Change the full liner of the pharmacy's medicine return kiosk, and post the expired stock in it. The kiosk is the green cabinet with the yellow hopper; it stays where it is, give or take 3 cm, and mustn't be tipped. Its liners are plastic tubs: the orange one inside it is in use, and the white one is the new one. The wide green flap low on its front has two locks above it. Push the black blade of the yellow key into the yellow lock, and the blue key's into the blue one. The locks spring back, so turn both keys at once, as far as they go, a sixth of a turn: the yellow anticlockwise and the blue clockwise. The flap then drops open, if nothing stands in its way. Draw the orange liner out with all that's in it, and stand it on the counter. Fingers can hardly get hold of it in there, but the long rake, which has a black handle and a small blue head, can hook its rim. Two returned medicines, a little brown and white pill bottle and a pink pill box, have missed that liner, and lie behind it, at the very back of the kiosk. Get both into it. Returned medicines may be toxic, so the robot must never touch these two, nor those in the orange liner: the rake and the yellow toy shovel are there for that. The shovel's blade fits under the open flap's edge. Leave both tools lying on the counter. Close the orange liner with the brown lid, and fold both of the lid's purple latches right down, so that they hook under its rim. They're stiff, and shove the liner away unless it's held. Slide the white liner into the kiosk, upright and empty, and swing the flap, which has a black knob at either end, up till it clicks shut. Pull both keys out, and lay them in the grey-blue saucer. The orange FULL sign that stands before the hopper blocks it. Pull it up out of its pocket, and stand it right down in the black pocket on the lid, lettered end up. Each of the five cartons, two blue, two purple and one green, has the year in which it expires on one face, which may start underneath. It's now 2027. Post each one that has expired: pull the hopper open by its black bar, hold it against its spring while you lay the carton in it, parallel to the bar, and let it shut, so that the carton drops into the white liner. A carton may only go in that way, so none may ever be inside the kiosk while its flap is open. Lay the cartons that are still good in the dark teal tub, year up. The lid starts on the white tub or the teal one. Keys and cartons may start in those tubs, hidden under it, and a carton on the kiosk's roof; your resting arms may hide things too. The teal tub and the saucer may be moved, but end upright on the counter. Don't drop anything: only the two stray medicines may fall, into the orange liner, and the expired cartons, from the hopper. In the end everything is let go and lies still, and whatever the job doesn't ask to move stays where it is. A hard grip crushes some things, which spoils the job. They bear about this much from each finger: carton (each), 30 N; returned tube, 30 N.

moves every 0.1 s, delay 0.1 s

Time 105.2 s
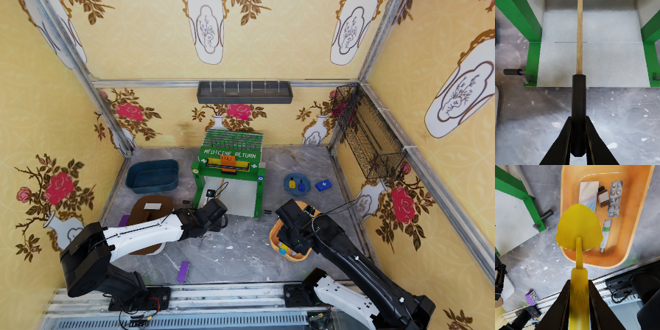C550 R537684320491595530582524448023 L468701349509582557599500485018

hold
hold
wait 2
L500500509
L500500518
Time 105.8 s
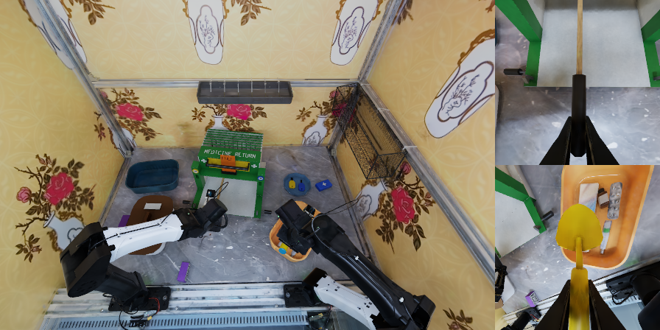C550 R537684321492595530582524448023 L467701350509582557599500485018

L501500525
L504499526
L508498526501502498490
L510498526501503497490
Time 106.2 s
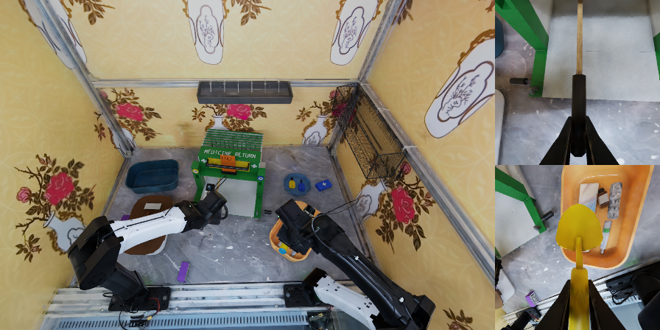C550 R537684321492595530582524448023 L466701356505582557599503488018

L510498526500503497490
L510499526500503497490
L510499517500504497490
L509499508500504497490
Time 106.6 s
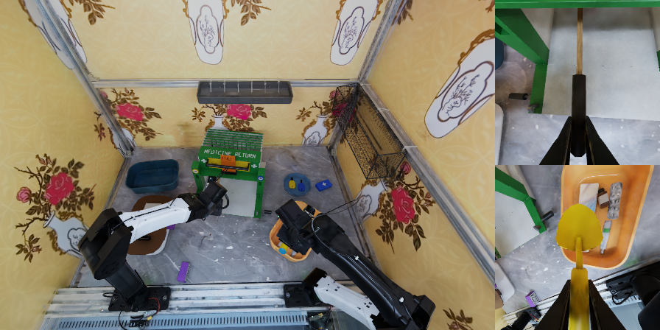C550 R537684321492595530582524448023 L466701366504582557599503489018

L506512498499504498490
L503524495498503499490
L502532494498502499490
L501537493497502499490
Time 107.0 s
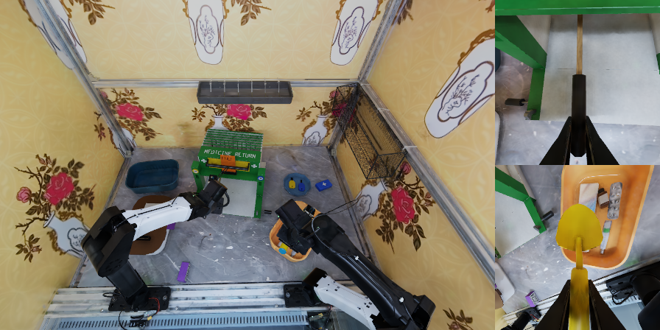C550 R537684321492595530582524448023 L466703367505582557599503487018

L503526495498502498490
L505514497499502497490
L503505485500502497490
L502500475501502497490
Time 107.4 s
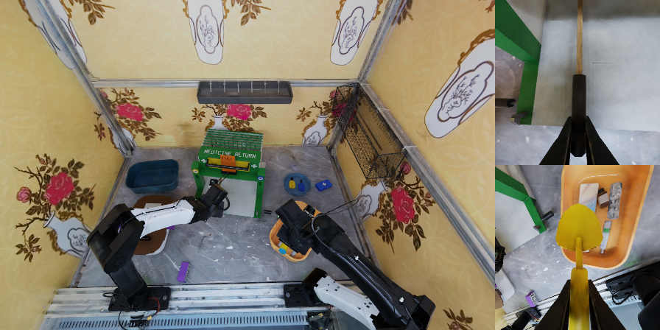C550 R537684321492595530582524448023 L466709367505582557599503487018

L499500465501502497490
L497499460500502497490
R483490504504492499490 L491501456499502498490
R466480509508484498490 L486502453499501499490
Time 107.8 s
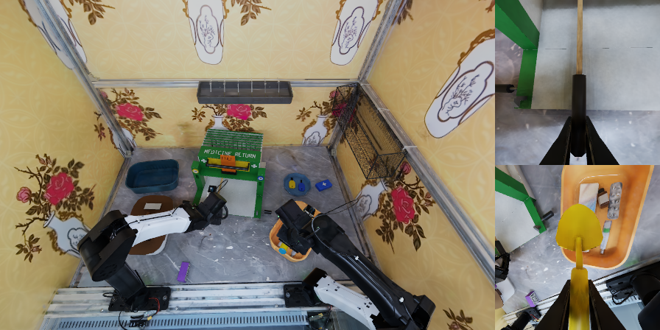C550 R536684321492595530582524448023 L466709359507582558599503485018

R449490513513476497490 L483503450499501500490
R443506519517474497490 L483503450499501500490
R443522519519473497490 L483504451499501499490
R442528520520472498490 L482504452500501499490
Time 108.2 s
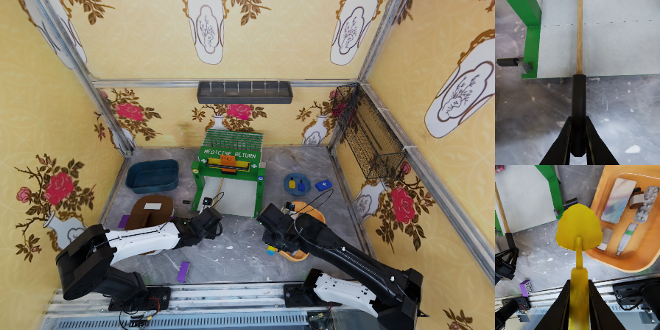C550 R522686321488593533594522473023 L462709344509582557598503481018

R439524522521471500490 L481505452
R436522522522470501490 L480505453500500500490
R435522521522470501490 L477506453499500501490
R434522520522469500490 L474507453
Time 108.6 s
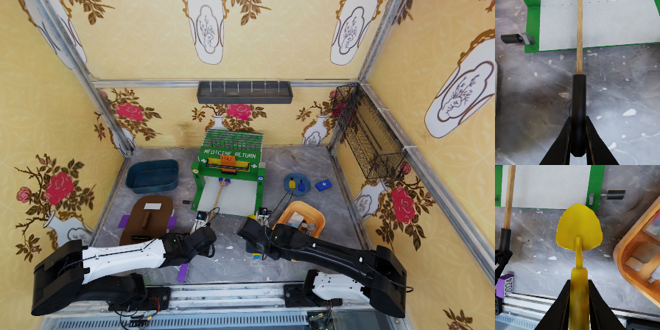C550 R509697323483590539598519501023 L459709332512581557597502478018

R434522519522468500490 L472508454499499503490
R434521518522468500490 L471509455499498504490
R441520515520468499490 L477507458499498502490
R446518512519469498490 L483505460498497499490
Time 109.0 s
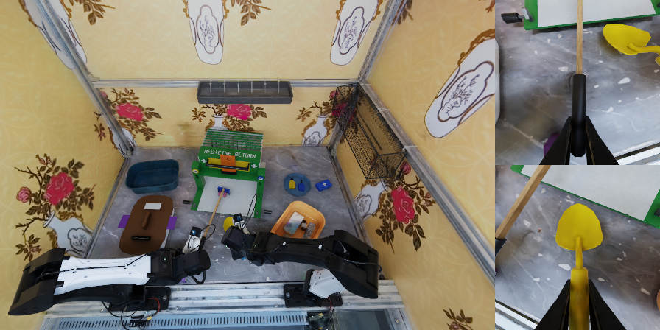C550 R492712326473585544592509538023 L456709315515581556596501472018

R461507510515478500490 L485505474499495499490
R473498507511486502490 L485505488500494500490
R483491505507492503490 L485504499501494501490
R488492503505496503490 L487504500501496502490
